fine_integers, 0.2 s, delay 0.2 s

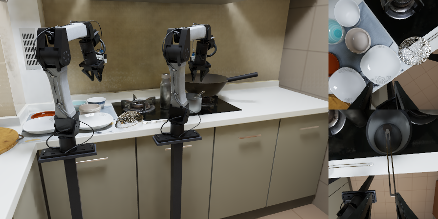R 187 -408 221, 22 0 -98, -7 -100 -2, 41. L 267 92 237, 27 -18 -95, -59 -81 -1, 38. Camera -940 131 467, 90 -29 -32, -30 -95 0
18678,-40808,22081,-31118,1132,-3407,4061,26686,9150,23718,28676,-9306,4782,3813

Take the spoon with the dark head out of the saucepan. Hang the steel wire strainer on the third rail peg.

17480,-42728,19627,-31137,590,-2866,4026,26401,4386,21598,27912,-11451,4192,3750
